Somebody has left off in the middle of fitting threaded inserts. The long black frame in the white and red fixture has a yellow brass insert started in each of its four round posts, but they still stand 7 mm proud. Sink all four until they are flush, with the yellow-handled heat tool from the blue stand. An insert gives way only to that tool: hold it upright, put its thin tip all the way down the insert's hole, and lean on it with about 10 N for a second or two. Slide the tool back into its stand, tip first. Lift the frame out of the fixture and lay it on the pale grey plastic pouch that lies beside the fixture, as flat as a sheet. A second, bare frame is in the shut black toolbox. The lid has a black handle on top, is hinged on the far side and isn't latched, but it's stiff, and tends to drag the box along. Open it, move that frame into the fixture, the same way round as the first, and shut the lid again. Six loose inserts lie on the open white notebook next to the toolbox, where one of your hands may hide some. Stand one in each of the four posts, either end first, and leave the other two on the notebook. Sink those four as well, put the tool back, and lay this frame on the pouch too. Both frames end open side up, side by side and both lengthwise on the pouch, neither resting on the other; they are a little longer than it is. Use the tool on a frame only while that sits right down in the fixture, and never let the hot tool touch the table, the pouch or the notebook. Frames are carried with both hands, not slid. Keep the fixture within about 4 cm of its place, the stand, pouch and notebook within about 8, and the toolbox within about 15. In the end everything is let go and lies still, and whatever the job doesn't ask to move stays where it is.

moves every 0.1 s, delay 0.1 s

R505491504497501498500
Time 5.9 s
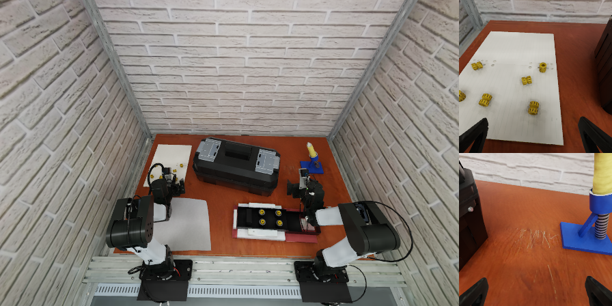C551 R592704374501540592599488504094 L436708375497546589600498505094

R510483507494501495500
R516467515490502492500
R521454520488503489500
R523457518483503487500
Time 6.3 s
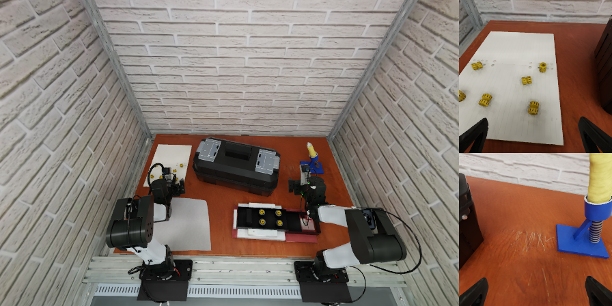C551 R595698377504544590599484503094 L436708375497546589600498505094

R524469511479503486500
R522480506476503486500
R520482505476503487500
R514485507476503487500
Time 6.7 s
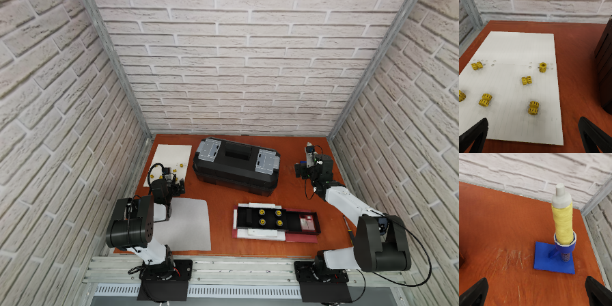C551 R601682385513553584596473502094 L436708375497546589600498505094

R511489508477503487500
R507493508477503487489
R505493508478504487489
R499492509480503487488
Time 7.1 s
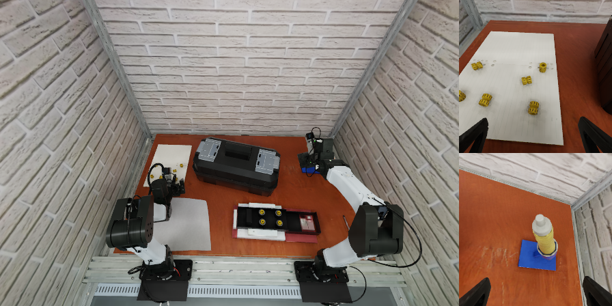C551 R605675392524567570592462505084 L436708375497546589600498505094

R496491509481503487494
R496492508482503488492
R497492508483503488495
R498493505484503489493
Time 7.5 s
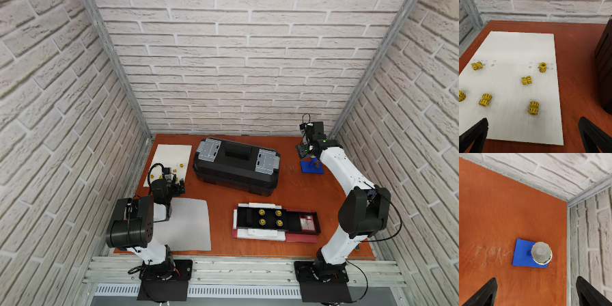C551 R603671398531573561589455509075 L436708375497546589600498505094

R499494504485503490495
R499495501487503491494
R499496500488502492500
R500499495491502494500
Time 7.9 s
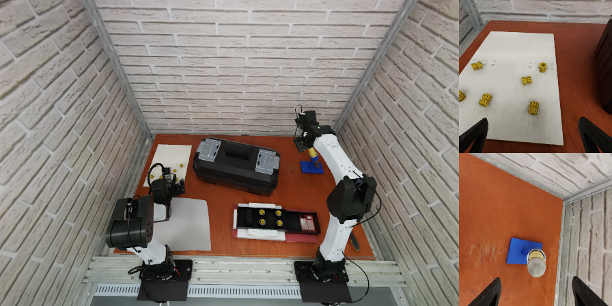C551 R602668403539577551584448513067 L436708375497546589600498505094

R500500494494502496500
R500501493496501498500
R499499496
R499498499
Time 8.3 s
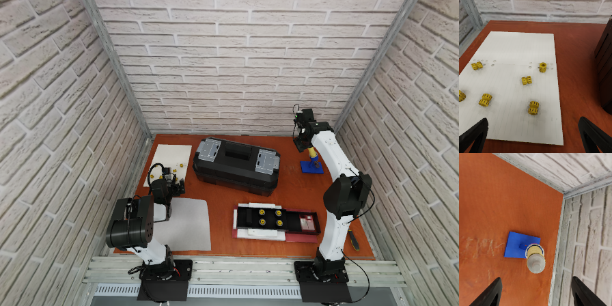C551 R602669402541578547583447515067 L436708375497546589600498505094

R498497499
R498498500
R498499500
hold
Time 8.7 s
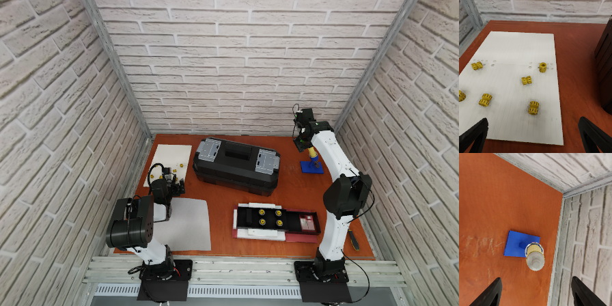C551 R602668401542578547583446515067 L436708375497546589600498505094

hold
hold
hold
hold
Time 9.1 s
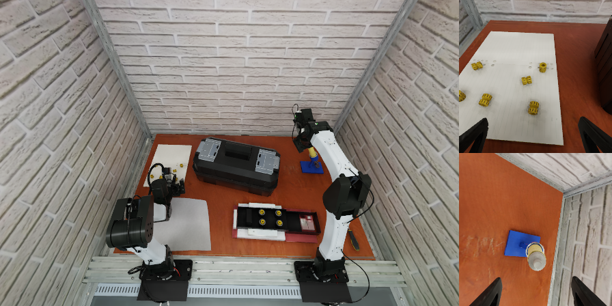C551 R602668401542578546583446515067 L436708375497546589600498505094

hold
R504507504497502500500
R508514506494504501500
R514524507492505501489
R518531502491505502489
R520530499491504502494
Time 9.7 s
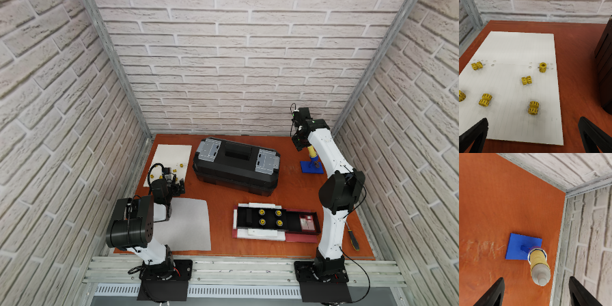C551 R602672405543580543583447515059 L436708375497546589600498505094

R518522499494504502500
R513517500496503502494
R509514500497501503494
R508512500498501503500
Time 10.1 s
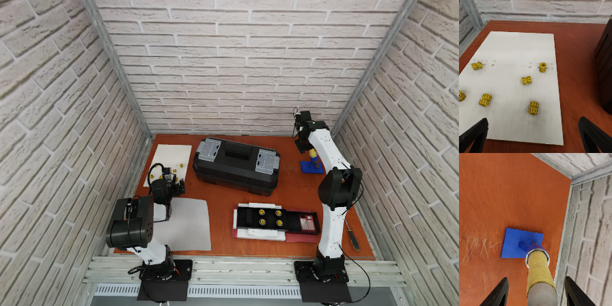C551 R607679405545582536584448515053 L436708375497546589600498505094

R508512501498501503500
R508514501497501502500
R507516501497500502500
R507515502498500502500
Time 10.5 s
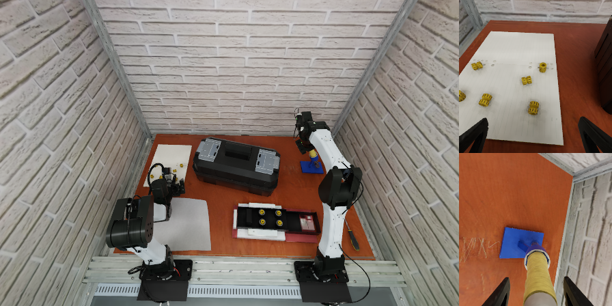C551 R609682405544583533585449515051 L436708375497546589600498505094

R507511501
R506510500499500502491
R504510499498500502491
R503508499498499502495
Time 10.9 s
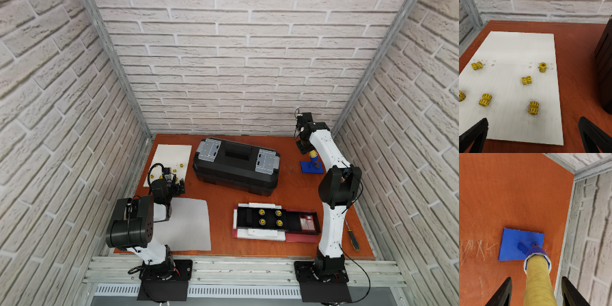C551 R610683405544583533585449514043 L436708375497546589600498505094

R503507499
R503507499
R503507499
R502506499
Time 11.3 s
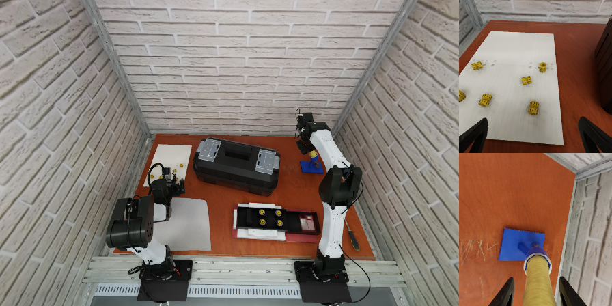C551 R610683405543584533586450514043 L436708375497546589600498505094

R500504499
R499502500499499500460
R499501500500500500460
R499501500500500500474
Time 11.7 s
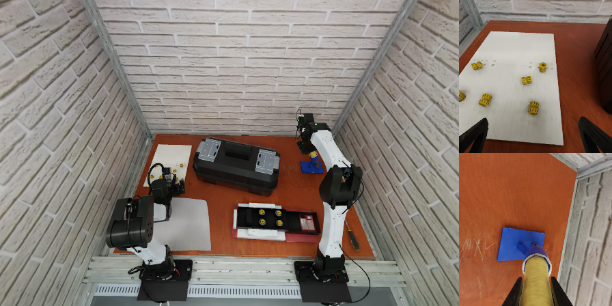C551 R611684405543584532585450515027 L436708375497546589600498505094

R498501500500500500474
R498501500500500500474
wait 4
R495493499501500500490
R490484498502499500490
R486476496503498500490
R481468495505498499490
R472452490507497499490
R463437486509496499490
R456421481512494499490
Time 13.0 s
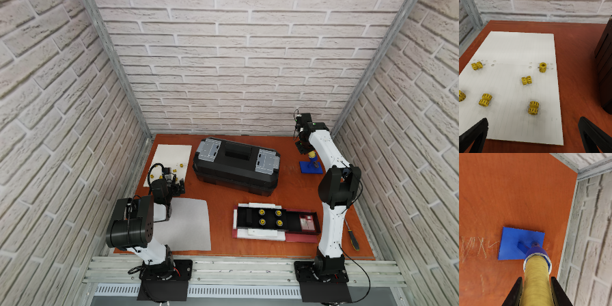C551 R608683404544584532584449517027 L436708375497546589600498505094

R467426484513496499490
R469422480514497500490
R475435472511495505490
R478444464508493508490
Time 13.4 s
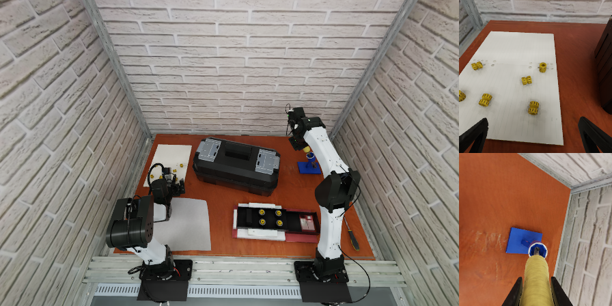C551 R596669401543581540582447520027 L436708375497546589600498505094

R484457453504490513490
R486468448501487517490
R485480446497484520490
R484490445494482522490
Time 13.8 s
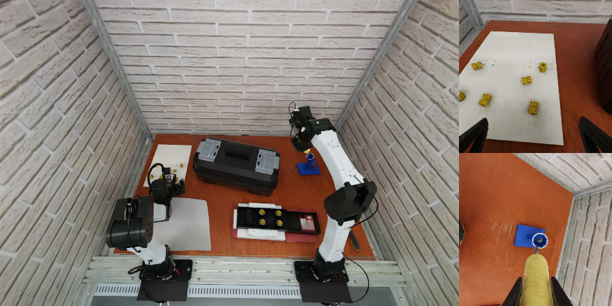C551 R590661387526586545586459529027 L436708375497546589600498505094

R489488465498486515490
R491486466500486515490
R489483466501485516490
R491482470502488513490
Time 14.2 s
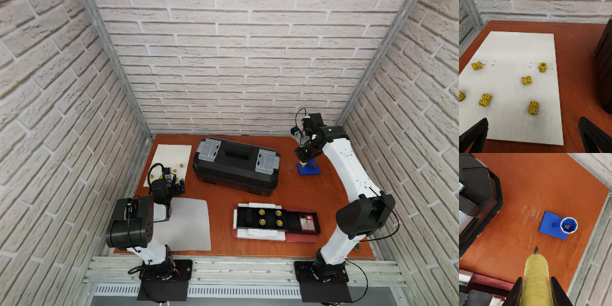C551 R588664377509592539588474541027 L436708375497546589600498505094

R492479471503488513490
R490481472503488512490
R491485470502488512490
R493483475502491510490
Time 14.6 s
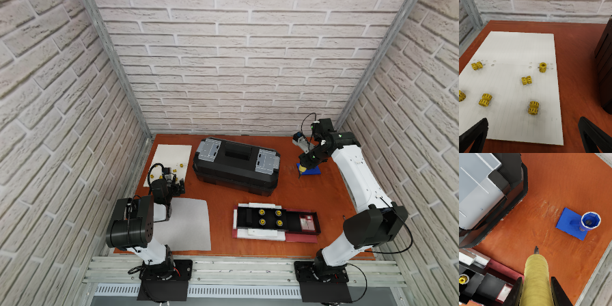C551 R586664368493593535586487550027 L436708375497546589600498505094

R493482479503491509490
R493483481503492507490
R494485481503493507490
R495484481503494506490
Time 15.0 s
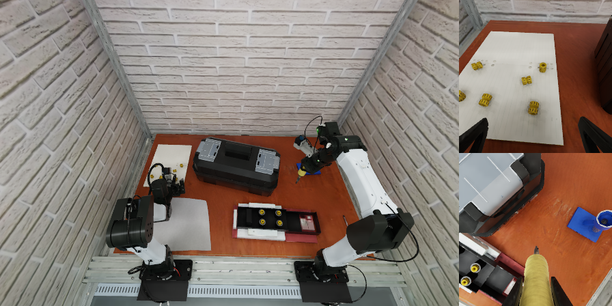C551 R585664364484593532583495555027 L436708375497546589600498505094

R496483483504494506490
R496483483504494505490
R495484483504494505490
R495484485503495504490
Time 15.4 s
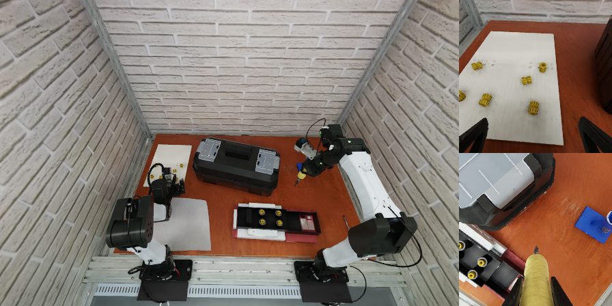C551 R584664360478593530581500559027 L436708375497546589600498505094

R496484488504497504490
R498484491504498503490
R498484492505498502490
R498483493505498502490
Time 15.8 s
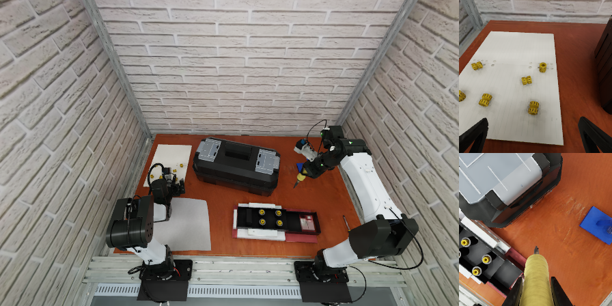C551 R584664359476593529580502560027 L436708375497546589600498505094

R498483493505498502490
R499485494504499501490
R499489496503499501490
R500494499
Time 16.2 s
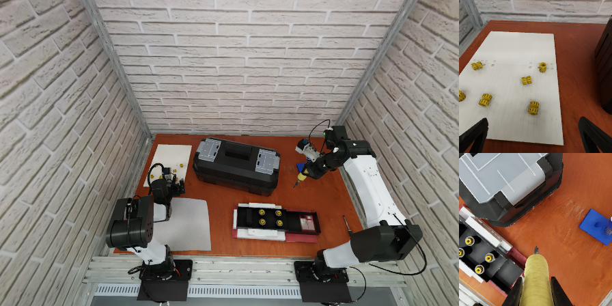C551 R584661357474591532579501561027 L436708375497546589600498505094

R500497502
R500497503
R500498503
R500499502
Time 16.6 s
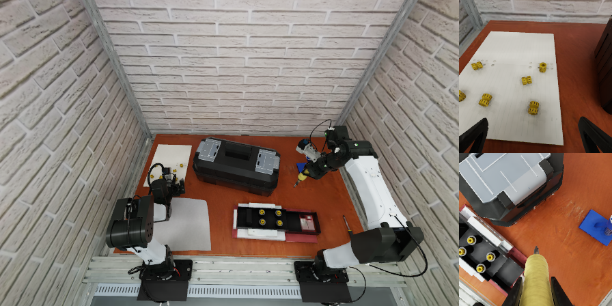C551 R584660357474591532579501561027 L436708375497546589600498505094

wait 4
R492501491
R483501481499500499490
R476502471
R472503464497501498490
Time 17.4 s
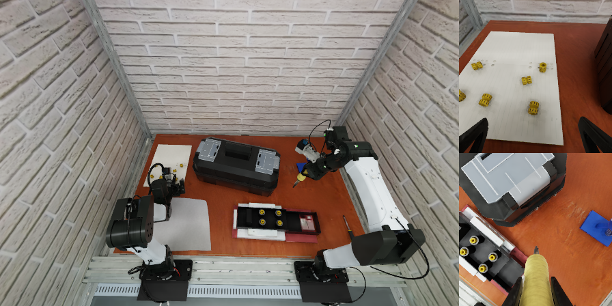C551 R581660354473591532578501563027 L436708375497546589600498505094

R475505465497503497490
R478508465496505496490
R479510465495505496490
R482510467495506496490
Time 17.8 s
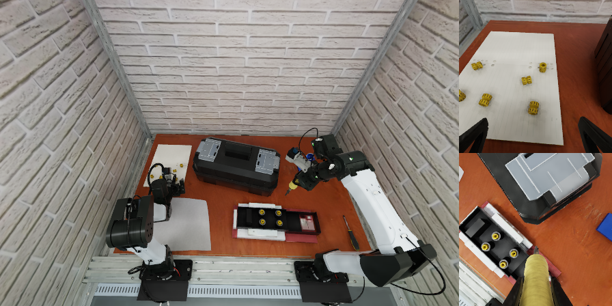C551 R570659343472591531575500566027 L436708375497546589600498505094

R486511472496507496490
R491513477496507496490
R494514481496507496490
R496513486497506496490
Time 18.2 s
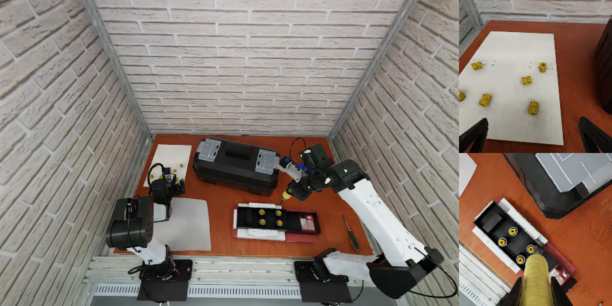C551 R563660334473592529575501566027 L436708375497546589600498505094

R499511489498506496490
R502512494499505497490
R504513497500505497490
R505515499500504497490
